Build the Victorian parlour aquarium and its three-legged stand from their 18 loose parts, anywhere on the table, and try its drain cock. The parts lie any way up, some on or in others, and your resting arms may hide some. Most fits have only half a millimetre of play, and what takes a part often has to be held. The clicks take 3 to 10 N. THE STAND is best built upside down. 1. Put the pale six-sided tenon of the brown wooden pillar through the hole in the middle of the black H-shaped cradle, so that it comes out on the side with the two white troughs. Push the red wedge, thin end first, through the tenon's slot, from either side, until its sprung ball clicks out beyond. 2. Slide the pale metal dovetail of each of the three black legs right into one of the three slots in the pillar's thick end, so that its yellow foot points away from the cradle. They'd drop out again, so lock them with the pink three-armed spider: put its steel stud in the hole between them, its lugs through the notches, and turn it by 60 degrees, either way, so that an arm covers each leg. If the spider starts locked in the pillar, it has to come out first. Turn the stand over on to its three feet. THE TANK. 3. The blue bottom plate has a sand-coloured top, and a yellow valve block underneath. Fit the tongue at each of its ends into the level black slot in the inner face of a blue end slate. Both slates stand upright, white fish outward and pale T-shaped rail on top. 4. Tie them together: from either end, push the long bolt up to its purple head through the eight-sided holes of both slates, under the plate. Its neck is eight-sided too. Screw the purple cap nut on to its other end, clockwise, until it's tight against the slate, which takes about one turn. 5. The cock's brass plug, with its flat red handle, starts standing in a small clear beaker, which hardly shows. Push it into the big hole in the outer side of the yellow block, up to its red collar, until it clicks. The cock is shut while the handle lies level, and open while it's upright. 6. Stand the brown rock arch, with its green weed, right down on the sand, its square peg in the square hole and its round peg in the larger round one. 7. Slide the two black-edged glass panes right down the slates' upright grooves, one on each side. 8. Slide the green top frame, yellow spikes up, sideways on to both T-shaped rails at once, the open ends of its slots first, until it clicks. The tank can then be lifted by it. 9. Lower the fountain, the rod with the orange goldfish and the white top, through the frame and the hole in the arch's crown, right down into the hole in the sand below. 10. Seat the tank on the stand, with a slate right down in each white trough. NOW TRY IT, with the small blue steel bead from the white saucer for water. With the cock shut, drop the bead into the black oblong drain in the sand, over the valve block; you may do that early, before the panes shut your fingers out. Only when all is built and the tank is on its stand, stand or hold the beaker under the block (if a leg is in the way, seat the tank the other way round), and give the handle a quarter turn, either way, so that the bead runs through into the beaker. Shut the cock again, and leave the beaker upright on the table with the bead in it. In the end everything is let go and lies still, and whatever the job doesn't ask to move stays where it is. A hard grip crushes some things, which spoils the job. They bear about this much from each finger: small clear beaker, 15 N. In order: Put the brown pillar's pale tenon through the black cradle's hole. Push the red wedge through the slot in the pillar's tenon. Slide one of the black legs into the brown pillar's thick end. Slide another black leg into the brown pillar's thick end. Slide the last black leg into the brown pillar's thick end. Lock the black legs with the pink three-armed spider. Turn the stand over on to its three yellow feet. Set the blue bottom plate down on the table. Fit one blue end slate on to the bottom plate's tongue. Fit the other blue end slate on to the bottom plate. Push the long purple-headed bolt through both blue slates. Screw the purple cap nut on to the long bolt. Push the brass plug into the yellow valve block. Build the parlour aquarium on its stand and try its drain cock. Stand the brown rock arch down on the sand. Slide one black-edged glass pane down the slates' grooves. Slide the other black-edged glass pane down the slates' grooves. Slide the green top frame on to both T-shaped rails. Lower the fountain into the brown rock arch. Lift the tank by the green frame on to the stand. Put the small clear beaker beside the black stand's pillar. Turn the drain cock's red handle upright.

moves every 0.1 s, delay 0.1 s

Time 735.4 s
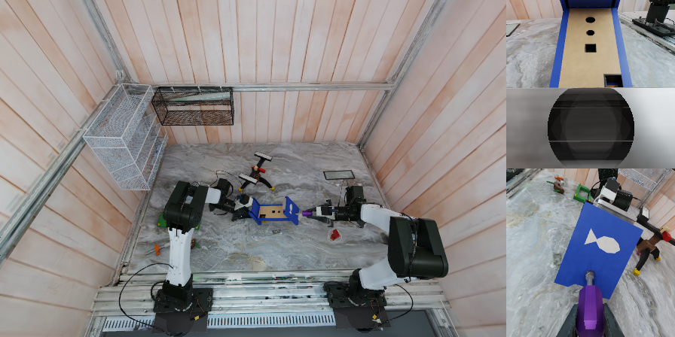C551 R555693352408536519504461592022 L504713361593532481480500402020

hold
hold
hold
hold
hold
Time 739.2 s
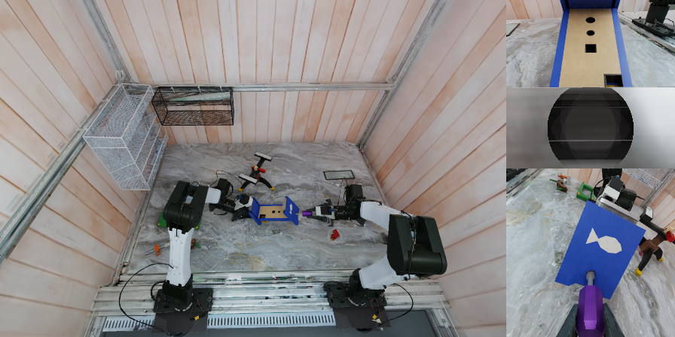C551 R555693352409537517501462592022 L504713361593532481480500402020

hold
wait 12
R497501500
R495502500
R494503501
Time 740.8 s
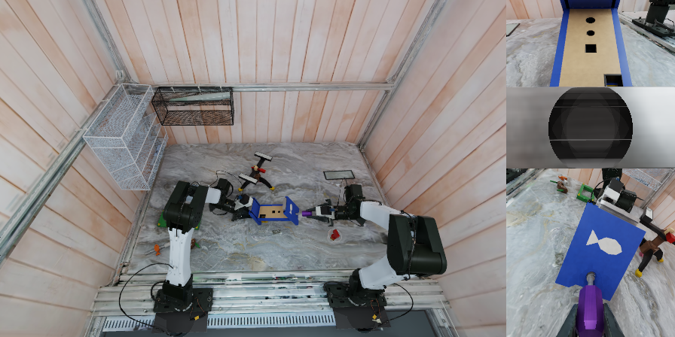C551 R554693351408537516501462592022 L504713361593532481480500402020

R494504501
R494506500498501500490
R494507499
R496506500
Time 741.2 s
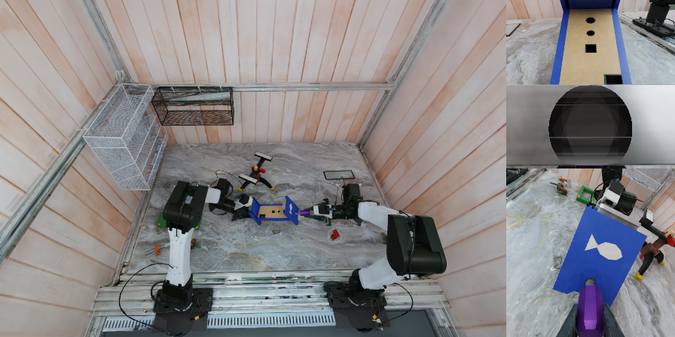C551 R552693352408536516501462592022 L503713361593532482481500402020

R497506499
R498505498
R499505497
R500505497
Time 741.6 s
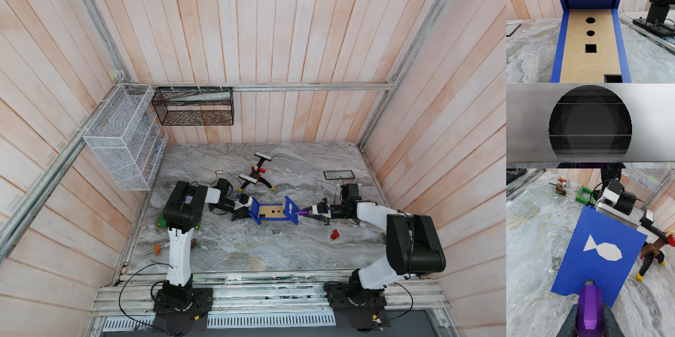C551 R552693353408536516501463593022 L503713361593532482481500402020

R500505497
R500505497
R500505497
R500505497
R500504498
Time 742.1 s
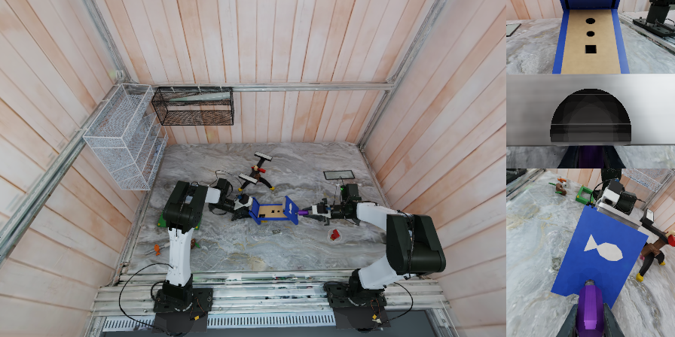C551 R551694352408536516501462593022 L503713361593532482481500402020

R500503499
R500502499
R501502499
R501502499
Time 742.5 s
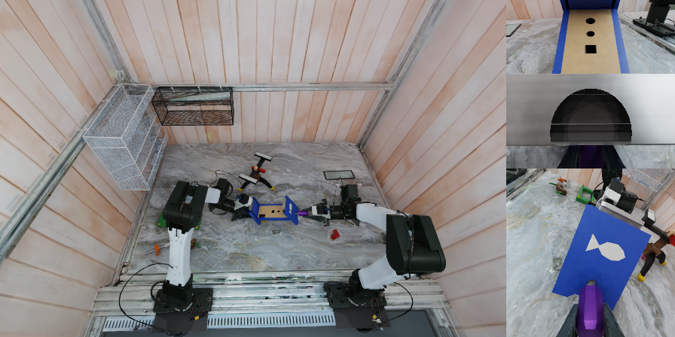C551 R551694352408536516501463593022 L503713361593532482481500402020

R501502499
R501502499
R501502499
R501502499
R501502499
R501502499
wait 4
R499500500
